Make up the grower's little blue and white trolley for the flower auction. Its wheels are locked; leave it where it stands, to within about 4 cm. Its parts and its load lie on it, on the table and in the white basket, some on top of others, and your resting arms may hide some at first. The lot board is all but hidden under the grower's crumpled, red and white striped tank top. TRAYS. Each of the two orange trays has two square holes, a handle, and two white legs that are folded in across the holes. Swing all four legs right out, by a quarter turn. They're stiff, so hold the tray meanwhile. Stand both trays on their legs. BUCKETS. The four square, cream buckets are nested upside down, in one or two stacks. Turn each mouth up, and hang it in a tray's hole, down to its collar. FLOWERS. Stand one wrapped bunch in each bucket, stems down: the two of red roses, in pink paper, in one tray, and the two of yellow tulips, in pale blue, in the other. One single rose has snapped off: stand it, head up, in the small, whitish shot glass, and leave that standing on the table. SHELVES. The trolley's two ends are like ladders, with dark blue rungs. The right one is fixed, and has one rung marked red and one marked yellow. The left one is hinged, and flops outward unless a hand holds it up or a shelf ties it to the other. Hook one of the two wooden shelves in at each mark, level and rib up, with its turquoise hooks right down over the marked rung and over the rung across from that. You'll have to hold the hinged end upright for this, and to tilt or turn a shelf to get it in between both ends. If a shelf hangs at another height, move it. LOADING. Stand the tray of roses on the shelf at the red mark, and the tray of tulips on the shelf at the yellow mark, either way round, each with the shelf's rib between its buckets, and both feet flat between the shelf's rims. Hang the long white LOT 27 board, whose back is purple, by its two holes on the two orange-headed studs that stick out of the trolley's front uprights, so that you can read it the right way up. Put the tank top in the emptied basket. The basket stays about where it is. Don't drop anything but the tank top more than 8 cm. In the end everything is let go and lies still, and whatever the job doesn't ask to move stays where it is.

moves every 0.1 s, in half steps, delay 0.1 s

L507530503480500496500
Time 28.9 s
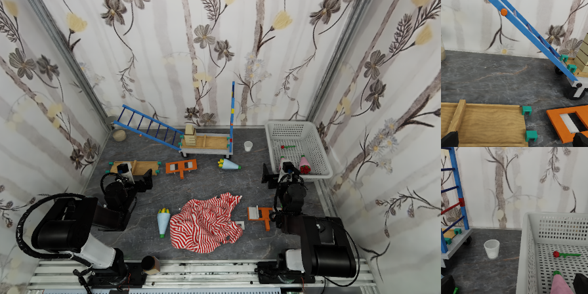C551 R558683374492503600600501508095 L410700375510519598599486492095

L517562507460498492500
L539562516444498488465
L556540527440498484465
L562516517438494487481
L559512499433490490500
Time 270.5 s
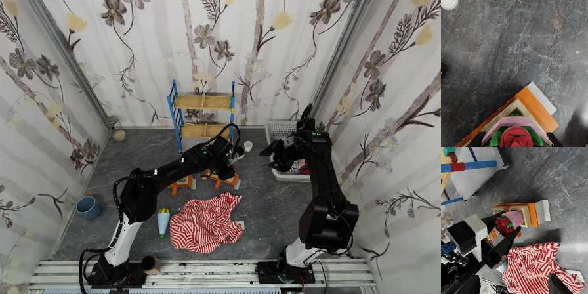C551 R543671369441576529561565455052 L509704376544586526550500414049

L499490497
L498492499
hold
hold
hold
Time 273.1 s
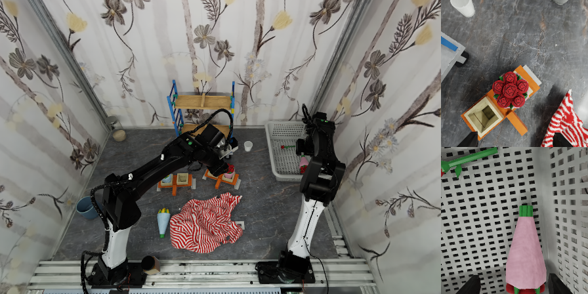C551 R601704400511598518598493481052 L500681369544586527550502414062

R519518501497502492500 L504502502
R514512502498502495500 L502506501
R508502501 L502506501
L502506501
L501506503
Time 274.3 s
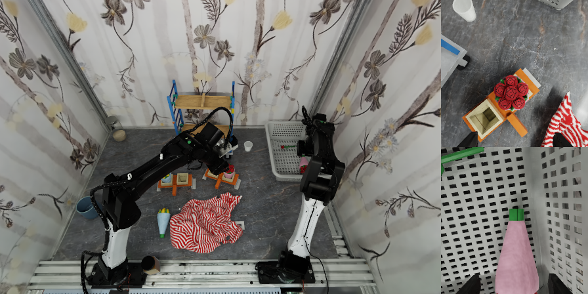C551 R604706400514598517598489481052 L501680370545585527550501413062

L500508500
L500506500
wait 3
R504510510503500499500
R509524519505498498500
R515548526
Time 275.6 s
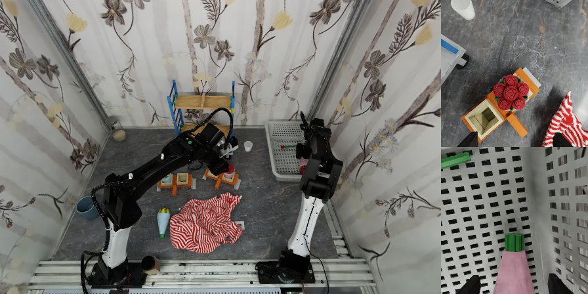C551 R606717404515597518598488481052 L501681370545585527550501413062

R501528498
R500522496
R499516497
R499512497
R499512497
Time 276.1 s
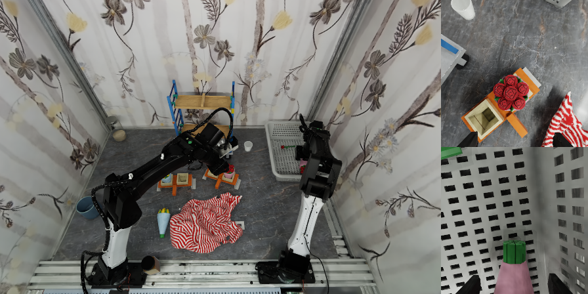C551 R607720404515597517598488482052 L501681370545585527550501413062

R501512498
R501512498
R499510497
R499508497
R499504497
hold
R500502496
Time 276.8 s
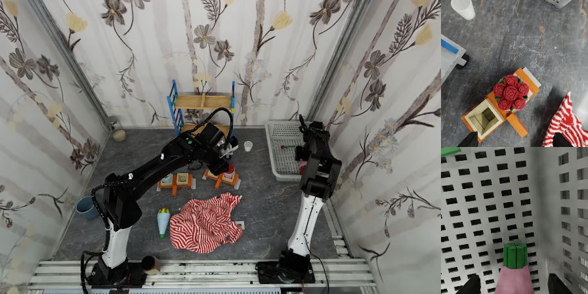C551 R607721404514598517598489482052 L501681370545585527550501413062

R500502496
hold
hold
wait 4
L514476514516516487500
L529454529532532474500
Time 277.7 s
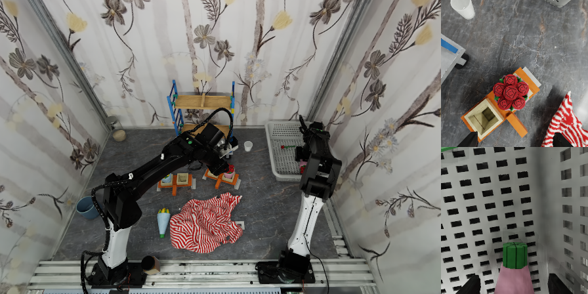C551 R607722404514598516598489482052 L501681370545585527550501413062

R500498500500500500466 L529426540551552465533
R500498500500500500466 L526384547569564455533
R498498495497500501481 L515350543583568452517
R495496491497500501483 L508332534592568451500
R494474484494502504483 L509346521589562459500
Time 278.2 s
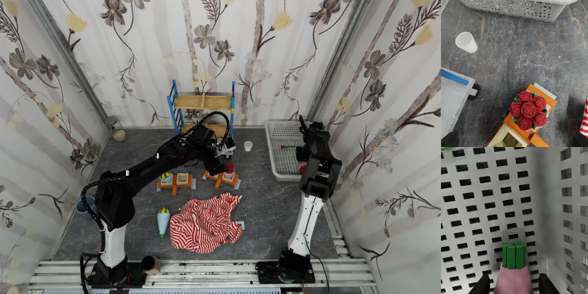C551 R607722404514598516598489482037 L500681377563572530527516405095

R489452478491502505483 L511370515583554467500
R473416487495506513490 L531412513561540478500
R461384501502512516490 L548448514541526485500
R428364522512522529490 L544458508527516487500
R398370527515530541490 L536472506515512491500
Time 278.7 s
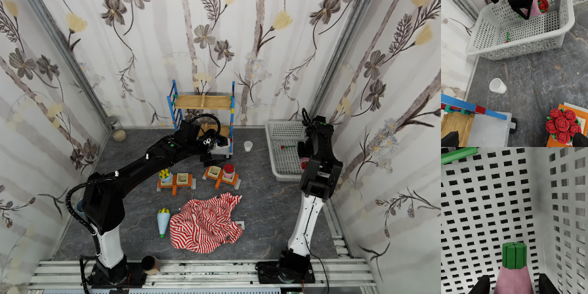C551 R605710404510598516598494480037 L501671382578553534509544411095

R367388529516534554490 L530468501512510492500
R348404528516534561490 L523458501511508489500
R334432531511538574490 L520450500511508489500
R324450538509540582490 L520450500511508489500
R313472528497542592490 L520450500511508489500
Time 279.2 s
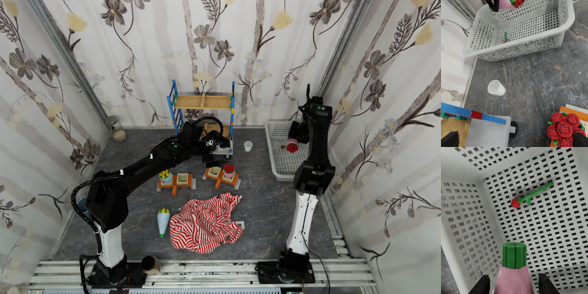C551 R582688412486594532589526463037 L502674383578553533507545411095

R306480515486542596490 L519454497511508489500
R304452499482540594490 L517462496510506491500
R307422485483540593490 L512476496507506494500
R313406466476536590490 L505484498504504495500
R319412451467532590490 L502488501
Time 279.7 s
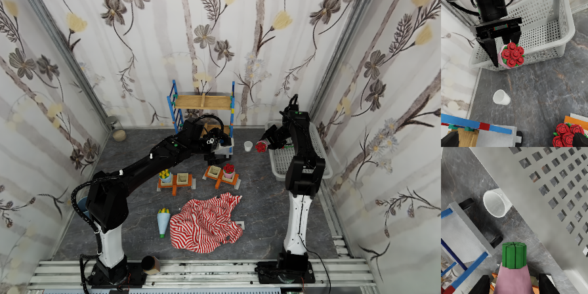C551 R547694409446581522554553434037 L505669383581549533506548413095

R341426440461526579490 L499494502
R362440432458520571490 L497498503
R408446451471512549490 L495500502
R445448471485508531490 L496500500
R473446493499504517490 L497500501
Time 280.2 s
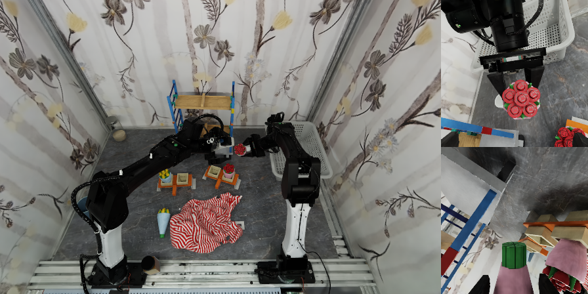C551 R521692396422561511523544413037 L505668383582547532506549413095

R484450498505502513490
R486452496507500509490
R486452496509500510490
R487454495510498508490
R489454495510498508490
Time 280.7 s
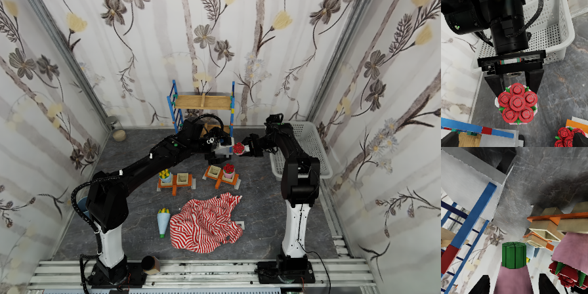C551 R520691396420559511519543412037 L505668383582547532506549413095

R491458496508498506490
R494472500505498504490
R496488500
R498498504
hold
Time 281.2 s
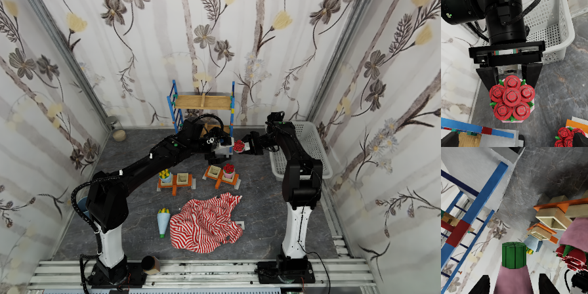C551 R519685395418556513518547413037 L505668383582547532506549413095

hold
R499504502
R500508500 L510506508
R500510500 L524514516499498502500
R500510500 L542524528
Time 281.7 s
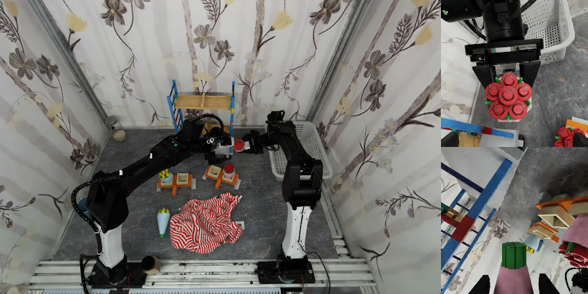C551 R519684395418556513518547414037 L506668383582547533506549413095

R499510502 L561538536
R499510502 L563550530
R499510502 L559552525495498502500
R499510502 L541538517
R499508502 L529522514
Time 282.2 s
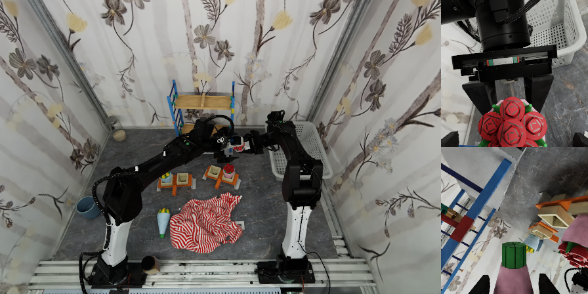C551 R519684395418556513518547414037 L515673387582548532505550414095

R499506502 L517510511
L513506510
L512508507
L510514506
L510514506
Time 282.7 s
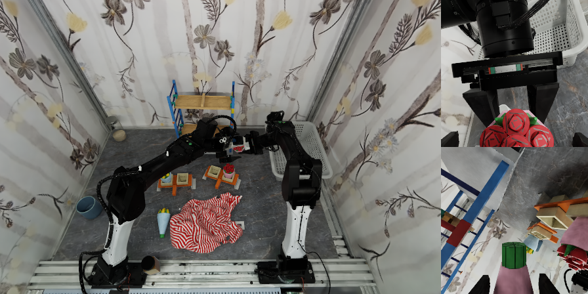C551 R519685395418556513518546413037 L516673388582547533505551414095

L510514506
L509514504
L506510500
L504504500
hold
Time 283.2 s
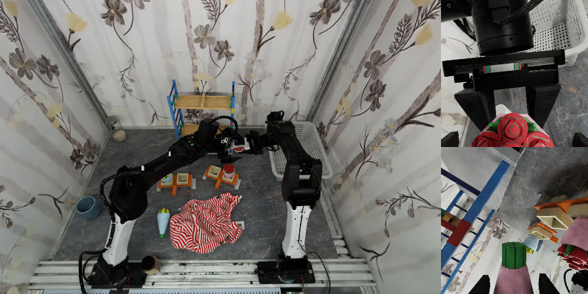C551 R519685395418556513518546413037 L518676389581548533506549413095

hold
L499498502500500500460
L499500502500500500460
L499500502500500500462
L498502499499500502483
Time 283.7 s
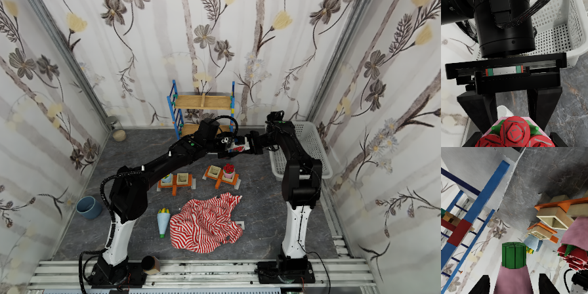C551 R519685395418556513518547413037 L518675389581547533507549413053

L498504499499500502489
L498504499499500502489
L498504499499500502489
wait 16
R501500498
hold
R503500493497500501518
R506500490496500500518
R526486480493500501515 L498508495497502503490
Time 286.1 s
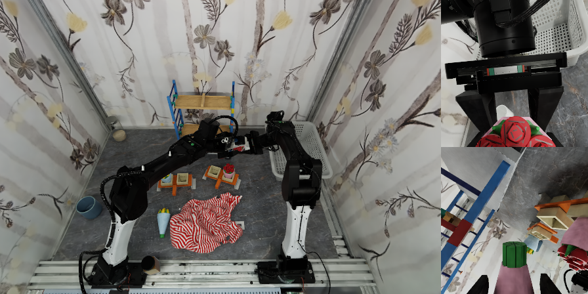C551 R519685395418556513518547413046 L518675389581549533506549413049

R545472471491498501500 L499506493497502501490
R561458473493500501500 L472504478484504508490
R569450479497500501500 L446502463470506516490
R548470483497500503500 L402468438456508518490
R521488485497498503500 L367418423447508517490
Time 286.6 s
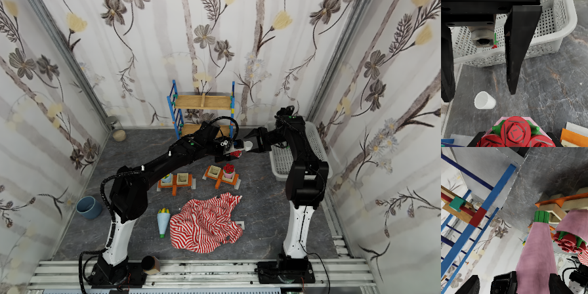C551 R528678395419557516518549415054 L513682385576560525501537407049

R502504484491496505500 L357380417450506510490
R495506485491496505500 L363354408456506501490
R496506488491498505500 L417412440466506494490
R496502490493498506500 L463486478468508493490
R496502490493498506500 L501572509472508495490
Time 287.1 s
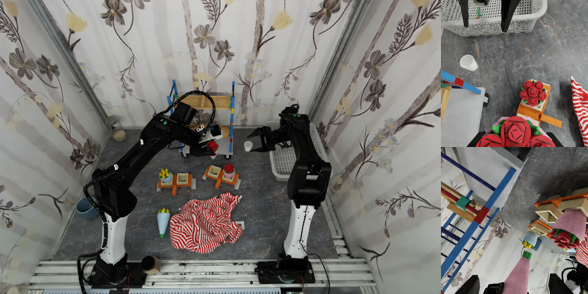C551 R530677395420557516518549415054 L490666379570570511502513401049

R496502490493498506500 L518626529476506496490
R495500491496498505500 L514626519480504496490
R496500494 L507592509490502494490
R497498497 L504534502498502490490
R499500497 L506496500501504487490
